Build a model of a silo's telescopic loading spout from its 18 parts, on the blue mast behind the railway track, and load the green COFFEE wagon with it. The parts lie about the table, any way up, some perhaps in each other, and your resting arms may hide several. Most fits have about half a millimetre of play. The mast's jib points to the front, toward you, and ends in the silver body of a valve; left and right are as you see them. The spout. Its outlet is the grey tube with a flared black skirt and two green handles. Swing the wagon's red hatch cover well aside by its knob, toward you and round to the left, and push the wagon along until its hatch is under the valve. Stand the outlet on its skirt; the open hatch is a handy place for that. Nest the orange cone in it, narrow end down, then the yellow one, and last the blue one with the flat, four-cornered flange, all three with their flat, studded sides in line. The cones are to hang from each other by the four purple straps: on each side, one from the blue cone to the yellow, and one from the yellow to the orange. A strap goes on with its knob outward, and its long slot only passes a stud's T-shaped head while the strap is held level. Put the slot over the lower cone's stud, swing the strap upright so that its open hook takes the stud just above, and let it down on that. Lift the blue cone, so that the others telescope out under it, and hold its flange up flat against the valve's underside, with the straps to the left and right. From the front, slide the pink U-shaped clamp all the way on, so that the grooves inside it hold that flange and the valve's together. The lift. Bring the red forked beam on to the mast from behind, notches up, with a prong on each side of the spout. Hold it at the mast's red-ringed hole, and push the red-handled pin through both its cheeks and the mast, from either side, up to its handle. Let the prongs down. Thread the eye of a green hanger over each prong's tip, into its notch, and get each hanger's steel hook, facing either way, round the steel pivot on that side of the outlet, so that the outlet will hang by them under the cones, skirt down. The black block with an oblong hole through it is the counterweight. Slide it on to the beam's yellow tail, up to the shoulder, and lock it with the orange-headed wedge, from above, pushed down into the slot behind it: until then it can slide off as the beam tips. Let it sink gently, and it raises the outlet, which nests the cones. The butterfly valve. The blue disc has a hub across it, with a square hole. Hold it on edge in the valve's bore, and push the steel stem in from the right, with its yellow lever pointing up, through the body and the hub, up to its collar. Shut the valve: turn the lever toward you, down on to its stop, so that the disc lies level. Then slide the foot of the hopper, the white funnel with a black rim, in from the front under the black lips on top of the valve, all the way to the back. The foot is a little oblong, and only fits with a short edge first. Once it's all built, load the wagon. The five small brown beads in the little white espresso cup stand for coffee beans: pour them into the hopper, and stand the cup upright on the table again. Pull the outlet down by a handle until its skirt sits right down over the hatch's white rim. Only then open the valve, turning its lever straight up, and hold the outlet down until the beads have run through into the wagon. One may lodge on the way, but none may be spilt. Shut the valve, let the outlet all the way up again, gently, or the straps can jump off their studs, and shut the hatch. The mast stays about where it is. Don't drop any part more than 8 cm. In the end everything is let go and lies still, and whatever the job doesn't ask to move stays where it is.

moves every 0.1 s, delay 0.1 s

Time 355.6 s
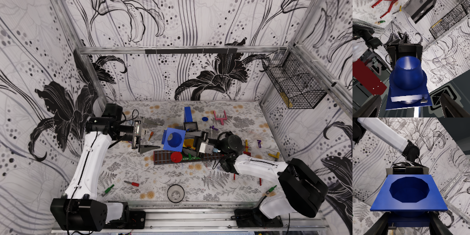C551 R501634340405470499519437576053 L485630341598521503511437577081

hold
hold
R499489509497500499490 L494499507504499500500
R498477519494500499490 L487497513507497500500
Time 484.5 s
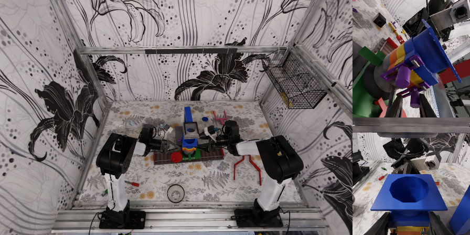C551 R522686368401513500500500600053 L504694364598514490505419441023

R500510499496501498490 L500497496501502498500
R500510499496501498490 L494496496501502498500
R500510499496501498490 L489496498
R500510499496501498490 L489496499
R501510499495501498490 L487494500
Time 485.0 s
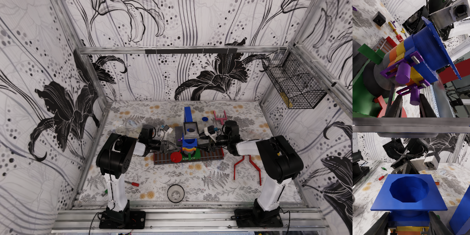C551 R522686368401513500500500600053 L503695363598514489505419442023

R501510499495500498490 L486492503
R501510499495501498490 L486491505
R501510499495501498490 L485489506503500499500
R501510499495501498490 L486488506504500499500
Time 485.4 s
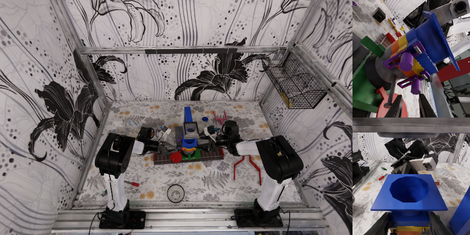C551 R522686368401513500500500600053 L500696362598513487504417444023

R501510499495501498490 L485487507504499498500
R501510499495501498490 L490486504505500497500
R501510499495501498490 L494486503505501497500
R501510499495501498490 L497485503506502497500
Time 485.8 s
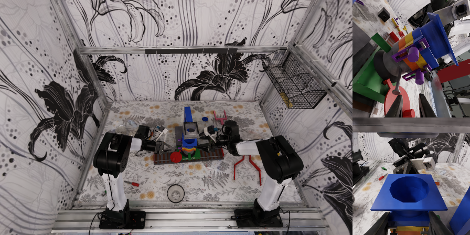C551 R522686368401513500500500600053 L496697363598515489507416446023

R501510499495501498490 L499483504507502496500
R501510499495501498490 L499483504507502495500
R501510499495501498490 L499484504506501495500
R501510499495501498490 L499484504506501495500
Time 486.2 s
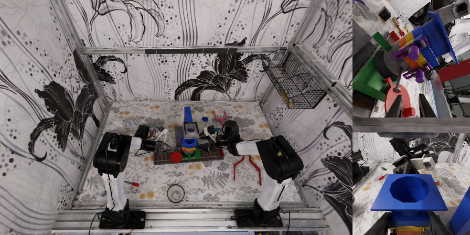C551 R522686368401513500500500600053 L496697363598516489507417445023

R501510499495501498490 L500485503505502496500
R501510499495501498490 L501486501503502496500
R501510499495501498490 L501489500502502497500
R501510499495501498490 L500494498
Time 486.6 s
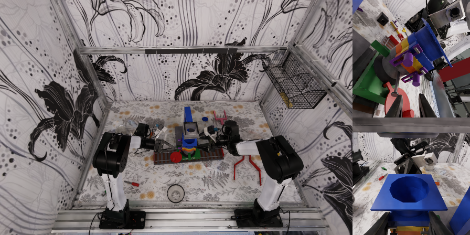C551 R522686368401513500500500600053 L496694365598514489505419441023

R501510499495501498490 L500498498
R501510499495501498490
R501510499495501498490
R501510499495501498490
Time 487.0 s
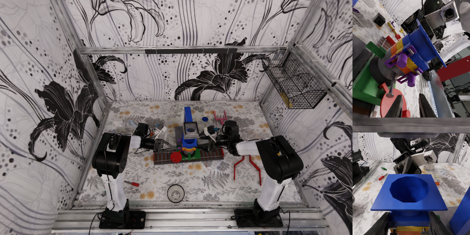C551 R522686368401513500500500600053 L496692364598512488503419441023

R501510499495501498490
R501506499497500498490
R501503499499500499490
R501500499500499500490
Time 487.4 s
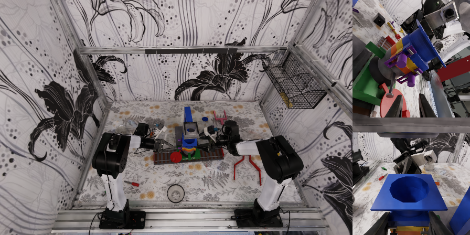C551 R522686368401513500500500600053 L496692364598512488503419441023

R501496499501499501490
R500496499501499501518
R500497499501499500518
R501497499501499500517
R500487501506497503500
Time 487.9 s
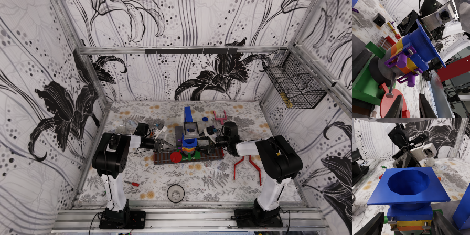C551 R522690367401516500502507600069 L496692364598512488503419441023

R499479503510497505500
R499477503512497505500
R499478503512497505500
R505478503510497504500
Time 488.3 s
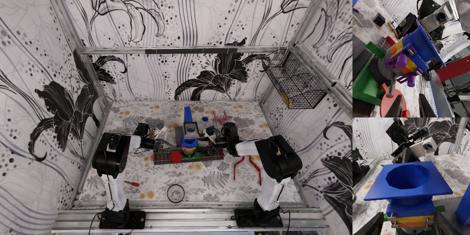C551 R522690367401517500502508600070 L496692364598512488503419441023

R511480503509497504500
R511482502507498503500
R513485502505499502500
R511487500503499501500
